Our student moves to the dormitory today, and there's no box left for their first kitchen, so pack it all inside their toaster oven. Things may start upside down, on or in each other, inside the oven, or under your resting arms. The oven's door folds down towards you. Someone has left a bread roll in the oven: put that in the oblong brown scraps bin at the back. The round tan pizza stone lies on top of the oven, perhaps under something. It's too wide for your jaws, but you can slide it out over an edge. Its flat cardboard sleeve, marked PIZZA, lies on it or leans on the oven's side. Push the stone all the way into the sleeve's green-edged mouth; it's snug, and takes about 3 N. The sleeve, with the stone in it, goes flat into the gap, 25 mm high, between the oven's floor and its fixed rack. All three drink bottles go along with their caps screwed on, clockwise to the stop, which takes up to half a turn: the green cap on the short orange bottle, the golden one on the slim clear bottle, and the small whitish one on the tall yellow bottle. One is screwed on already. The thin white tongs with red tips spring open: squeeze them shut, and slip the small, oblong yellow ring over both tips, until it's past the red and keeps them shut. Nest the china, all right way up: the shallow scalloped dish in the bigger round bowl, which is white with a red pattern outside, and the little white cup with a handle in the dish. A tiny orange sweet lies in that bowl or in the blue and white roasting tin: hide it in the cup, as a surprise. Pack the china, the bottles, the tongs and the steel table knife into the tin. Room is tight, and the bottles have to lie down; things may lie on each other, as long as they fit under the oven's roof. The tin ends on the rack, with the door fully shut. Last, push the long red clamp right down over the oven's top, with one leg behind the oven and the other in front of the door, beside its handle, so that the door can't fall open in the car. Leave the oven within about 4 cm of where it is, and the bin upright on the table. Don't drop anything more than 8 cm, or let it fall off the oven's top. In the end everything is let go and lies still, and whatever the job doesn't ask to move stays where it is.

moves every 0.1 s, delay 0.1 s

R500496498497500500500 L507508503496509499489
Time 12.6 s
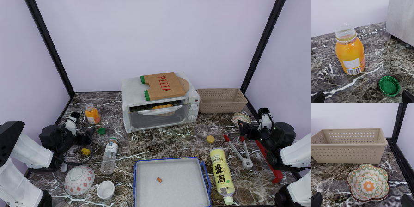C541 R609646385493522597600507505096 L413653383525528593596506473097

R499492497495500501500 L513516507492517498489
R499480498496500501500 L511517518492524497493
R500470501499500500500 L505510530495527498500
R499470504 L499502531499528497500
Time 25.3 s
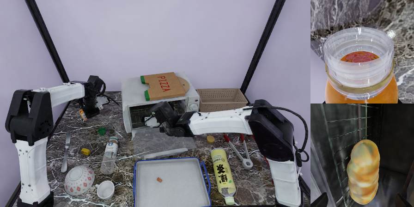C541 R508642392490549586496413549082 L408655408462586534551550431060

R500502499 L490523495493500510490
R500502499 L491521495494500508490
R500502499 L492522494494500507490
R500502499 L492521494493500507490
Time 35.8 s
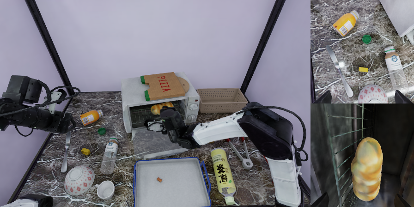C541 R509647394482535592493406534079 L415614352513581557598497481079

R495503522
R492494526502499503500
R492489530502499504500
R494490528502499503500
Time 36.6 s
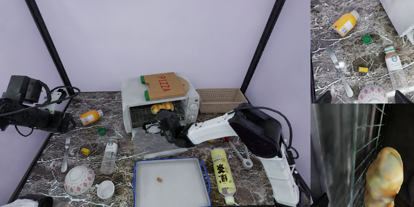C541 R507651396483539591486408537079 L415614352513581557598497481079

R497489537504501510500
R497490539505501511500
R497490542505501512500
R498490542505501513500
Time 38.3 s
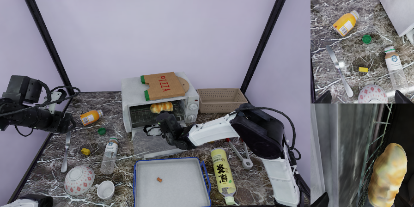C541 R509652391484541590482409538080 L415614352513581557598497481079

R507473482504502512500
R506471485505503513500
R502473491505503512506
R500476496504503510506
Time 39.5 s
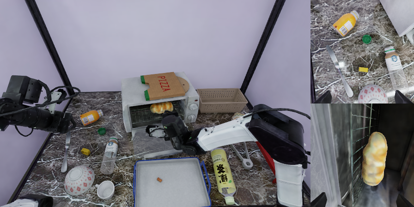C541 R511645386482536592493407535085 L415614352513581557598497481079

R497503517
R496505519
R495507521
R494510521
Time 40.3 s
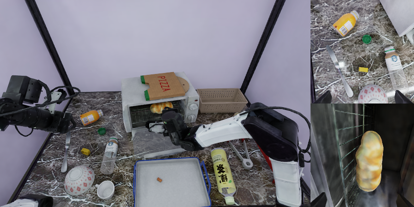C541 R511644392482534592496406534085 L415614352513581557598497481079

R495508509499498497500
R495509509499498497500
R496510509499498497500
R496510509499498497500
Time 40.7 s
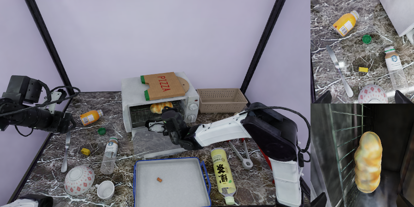C541 R510644392482534592496406534085 L415614352513581557598497481079

R497509507499498497500
R498506504
R498501501
R498498500
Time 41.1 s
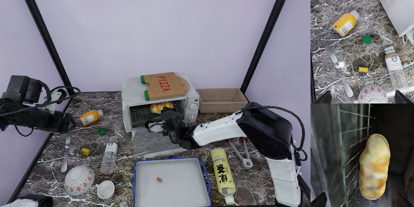C541 R510647394482535592493406535085 L415614352513581557598497481079

hold
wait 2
R499498503
R498497506502500501500
R497497509
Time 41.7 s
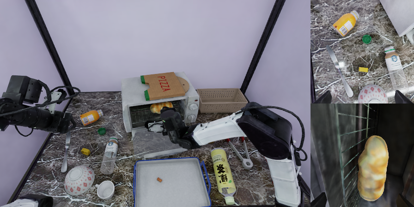C541 R509646394481534592494406534085 L415614352513581557598497481079

R497499511503500500500
R498500512503500500500
R498498512504500501500
R498498512504500501500
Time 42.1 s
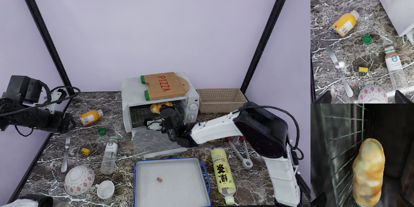C541 R508646398481532593494405532085 L415614352513581557598497481079

R498497512504500501500
R498498512
R498499512
R498500512
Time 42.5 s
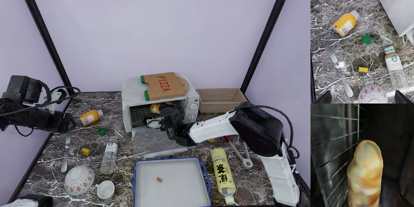C541 R507645401481529594494404529085 L415614352513581557598497481079

R498501512
R499502508
R500502505
R500502502
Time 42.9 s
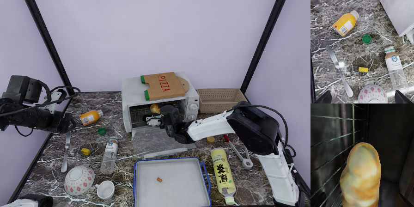C541 R507645404481529594495404528085 L415614352513581557598497481079

hold
hold
hold
hold
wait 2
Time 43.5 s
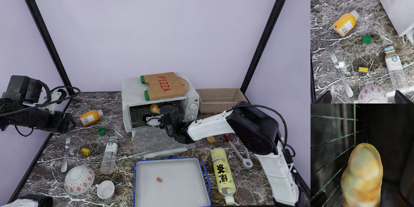C541 R507646404481529594494404528085 L415614352513581557598497481079

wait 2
R499500503
R499502506
R498503509
R499504509
R499504509
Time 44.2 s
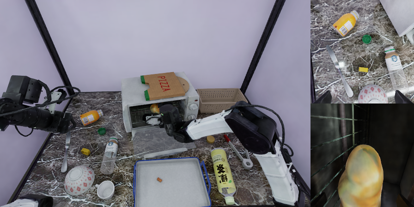C541 R506646407481528594495404528085 L415614352513581557598497481079

R498503509
R498504509
R498505509
R499505505
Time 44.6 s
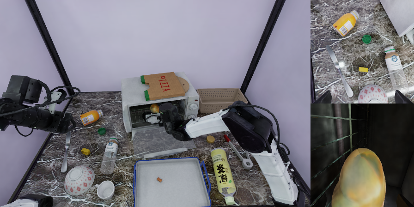C541 R506647410481528594496404528085 L415614352513581557598497481079

R500504502
R500502500
hold
R500507498
R500513497
R501512497499500499491
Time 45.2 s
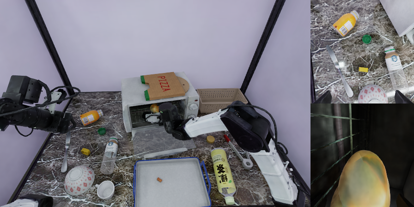C541 R506648411481528594495404528085 L415614352513581557598497481079

R501510497499500499491
R501507496499500500493
R501505496
R501505496
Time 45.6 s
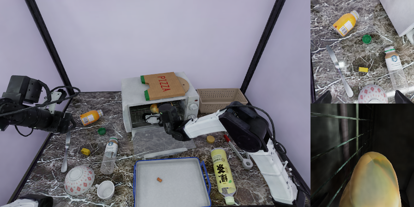C541 R506649411481528594495404528076 L415614352513581557598497481079

R501505496
R501505497499500499495
R502506497499500499495
R503506498
R502505498
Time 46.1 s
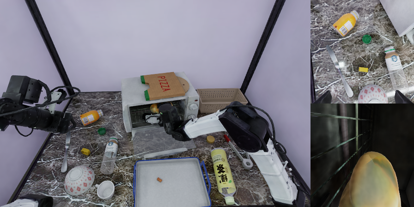C541 R506650410481529594495404528072 L415614352513581557598497481079

R501502499
R501502499
R503504496
R504505493498500500500
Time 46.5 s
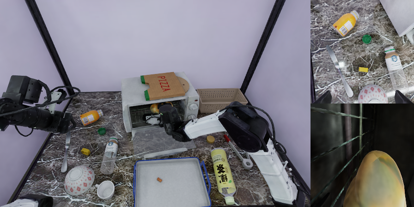C541 R506650410481528594495404528072 L415614352513581557598497481079

R504506489496500499500
R505507486493500498500
R505508483490500496500
R504508480488500496500
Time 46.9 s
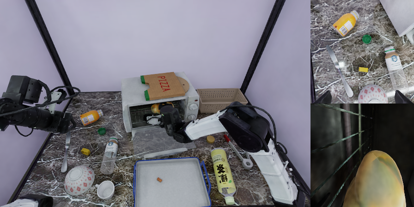C541 R507650409481528594497404528071 L415614352513581557598497481079

R502507478487500495500
R502507476487499495500
R502507476487499495500
R502507475487499495500
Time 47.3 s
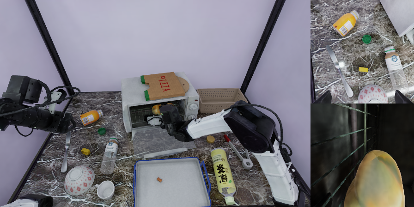C541 R508650406482536592496407536071 L415614352513581557598497481079

R502506475487499495500
R502506475487498495500
R501506478490498495500
R501506482492498495500
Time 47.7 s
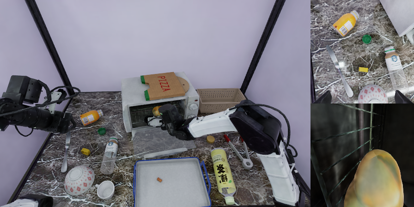C541 R509650402483542589495409542071 L415614352513581557598497481079

R500506485494498496500
R499506487494498496500
R499505487495498496500
R499504487495498496500
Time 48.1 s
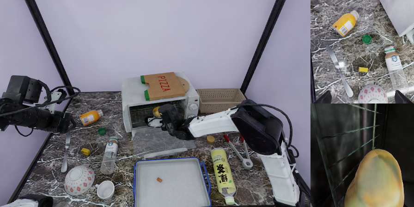C541 R510651401484544588495410543071 L415614352513581557598497481079

R499504488495498496500
R500504491496498497500
R501505495497499498500
R501505498
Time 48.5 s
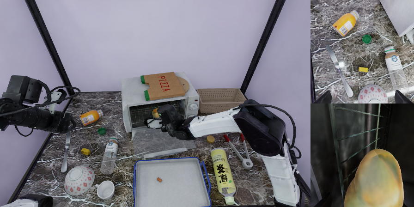C541 R509651399483547587492412546071 L415614352513581557598497481079

R501505499
R501504500
R501503500
R500503500
R500503500
R500502500
R500502500
R500502500
R500502500
R500502500
R500502500
R501502500
R500501500
R499499500
R500498499500500499495
R500496498500500499495
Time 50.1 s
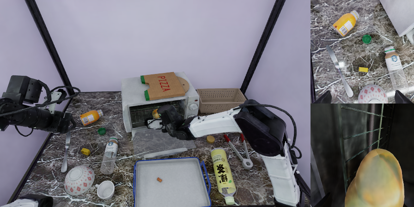C541 R509651398483547587492412547070 L415614352513581557598497481079

R500497495500500499492
R501498493500500499495
R502498490499500499495
R502499488
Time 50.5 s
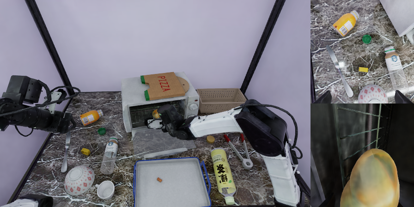C541 R509650398483547587492412546063 L415614352513581557598497481079

R502498489
R502498490
R502498493
R502498495
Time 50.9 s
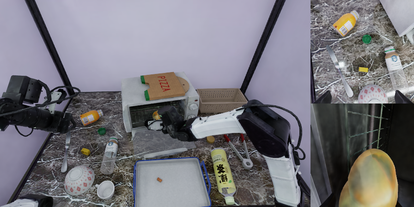C541 R509650395482548586492412547062 L415614352513581557598497481079

R502498497
R502497497
R502497498
R502497498
R501498498501501499495
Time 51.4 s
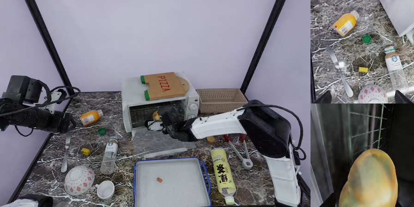C541 R510650395482548586492412548062 L415614352513581557598497481079

R501498498501501499495
hold
hold
hold
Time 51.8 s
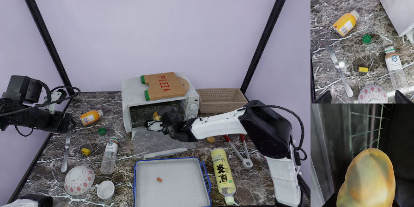C541 R510649394483548586491412547058 L415614352513581557598497481079

hold
R500500501500500500495
R500500501500500500495
hold
hold
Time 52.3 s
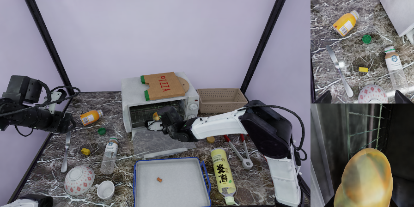C541 R510649394483548586492412547054 L415614352513581557598497481079

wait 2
R500501501500499500495
R500502501500499500495
hold
R501502501
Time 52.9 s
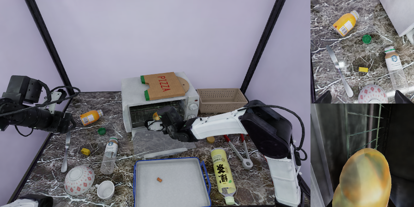C541 R510649394483547587492412547050 L415614352513581557598497481079

R501502501
R501502500
R500502500500500500495
R500502500499500499495
R501502500
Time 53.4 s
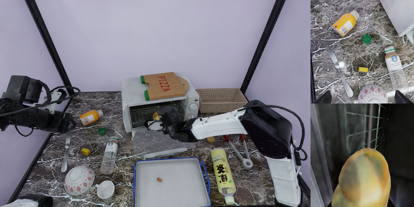C541 R510649394483546587493411546047 L415614352513581557598497481079

R501503500
R501503500
R501503500
R500502500499500499495
R500502500499500499495
R500502500499500499495
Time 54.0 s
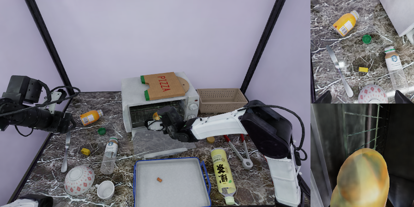C541 R510649394483546587493411546046 L415614352513581557598497481079

R500502500499500499505
hold
R500502500
R500502500
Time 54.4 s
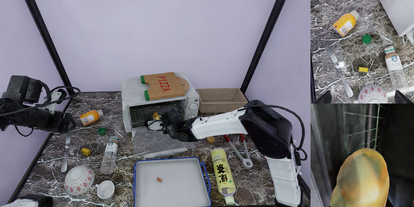C541 R510648394483547587492412546046 L415614352513581557598497481079

R500502500
R500502500
R500502500
hold
R500502500
hold
R500502500
R500502500
R500502500
hold
R500502500
R503498491 L509502500499504502495
R507494483500501499500 L518505501498509504495
R511492466499501498500 L533509501497517506490
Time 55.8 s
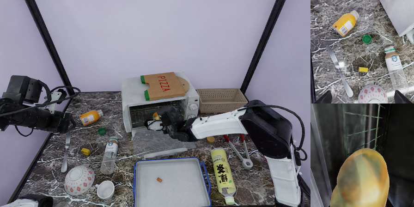C541 R510648394483547587492412546046 L417614352514581557598498478075

R515489451498500496500 L544511500496523508490
R518480441495499499500 L555514500496529510490
R516456445497501507500 L561513500496533511490
R523428473496506518500 L565510501497536511490
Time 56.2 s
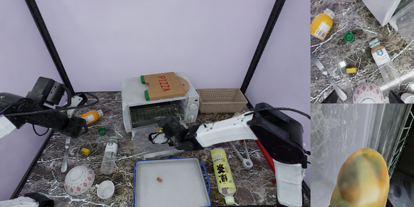C541 R517655376487561578478421558046 L433622350521588542587503451061

R529413498495511526500 L566506502498537511490
R534405518494515531500 L565505501500537510490
R537401528493517533500 L565507498499538510490
R532398528493516534500 L562512493499538511490
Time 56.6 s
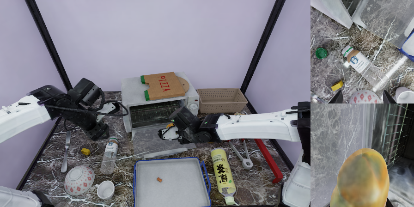C541 R529640375486571569494430571046 L453627350524593528562507422046

R528399524492514534500 L561514490498539511490
R527402526492513536500 L557519482498540512490
R528405529492513537500 L555521477497540513491
R534416541492513539500 L551526470497540514495
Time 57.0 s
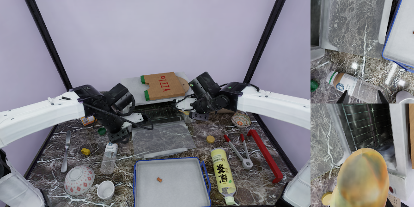C541 R540620383478579558523446581046 L473634347522596516527510404032

R536427552493514540500 L548528465496540514500
R534457560493512538500 L544531461496540515500
R531483563492510535500 L541532460496539515500
R524501559492507532500 L537528463497536513500
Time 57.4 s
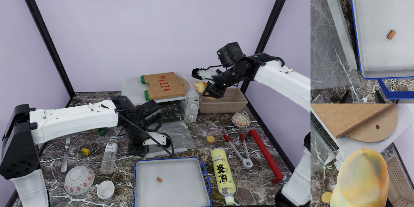C541 R556613399465580548552474582046 L490645337512599504487506401031

R519502560495506530500 L532525466497533512500
R518499562498506529500 L525516474498527510500
R519496563500506528500 L520510479499523508500
R520493563502507526500 L509503487499515506500
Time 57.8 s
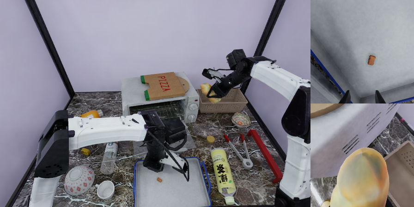C541 R566628414450580534563507577046 L502654329505600500460502409031

R521492561502507523500 L500499492499509504500
R517488554504506520500 L495496495499505504500
R514483549506505517500 L494495497499503503500
R511477543510503514500 L495495497499503503500
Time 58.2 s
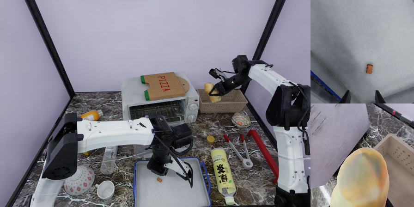C541 R574639428438573529567529569046 L504655328503600500454501411031

R510470543513503511500 L495495497499502503500
R508473536514502508500 L496496497
R507478529513502506500 L497499498
R504478518511501504500 L497501498
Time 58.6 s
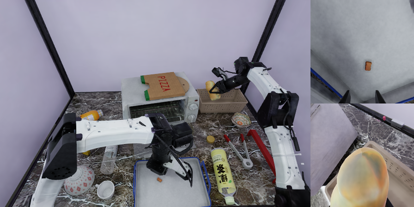C541 R577642436433568530566536566045 L503653328502600499453500412031

R502471517513501502500 L499502498
R501465519516501501500
R501461519517501500500
R502461520517501500500
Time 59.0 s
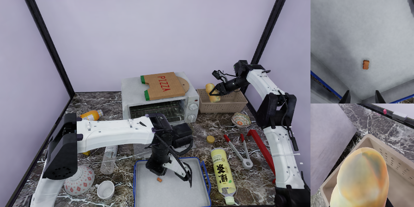C541 R577645435432568527566540564045 L502653327500600499452499412031

R502461520518501500500
R502461520518500500500
R502463519517500500500
R502467515515500499500
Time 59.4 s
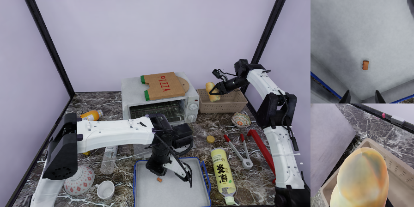C541 R577642437431566531565538566045 L502653327500600499452499412031

R502474513512500499500
R501483509508500499500
R501496506504500500500
R501506503
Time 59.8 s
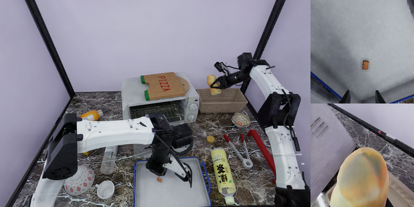C541 R577632440432562539566529570045 L502653327500600499452499412031

R501511500
R500512498497500500500
R499510498
R499505498
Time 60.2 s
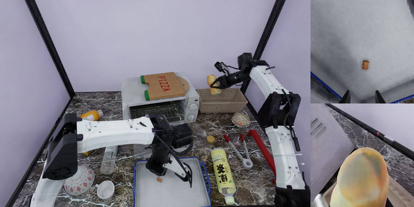C541 R577635441432562538566530569045 L502653327500600499452499412031

hold
hold
R501502503503500499500 L503509500501504499500
R502504507506500499500 L506518499502507497500
R504512505506500499500 L505528497501508498500
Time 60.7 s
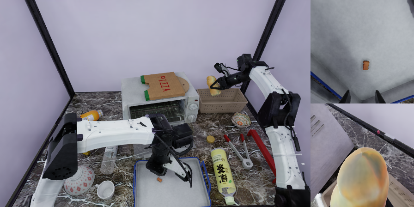C541 R577638440431563537566531569045 L503654327502600500451500413031

R505514505507500498500 L501535496501509500500
R505517504506500498500 L501530498500507500500
R505515506506500498500 L501525499500505500500
R504513506506499498500 L500519500
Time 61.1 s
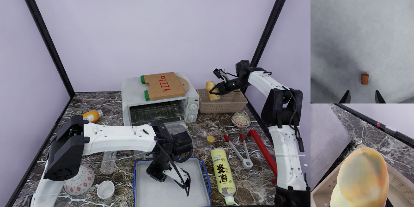C541 R578645439432563538566531569045 L503663326501600499446500416031

R503511505505499498500 L498515500
R503509504505499499500 L497513499500502501500
R502507503504500499500 L496512499
R502506503503500499500 L496511499
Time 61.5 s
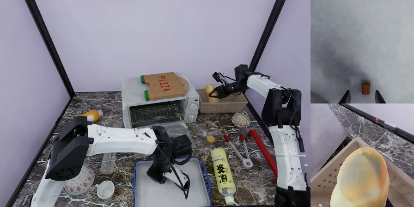C541 R578651440432562538566530569045 L503666326501600500445500416031

R502499503504500499500 L495509498
R502497503504500499500 L495507498
R502501502 L496505499
R502503501501500499500 L496505499
